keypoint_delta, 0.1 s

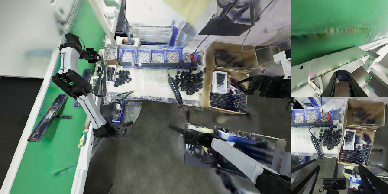R 418 321 126, 3 87 48, 100 0 -7, 95. L -411 584 483, 20 86 47, 5 -49 87, 30. Camera 642, -3 97 23, 100 3 0

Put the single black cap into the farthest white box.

R500500500 L502516506502514476505485528
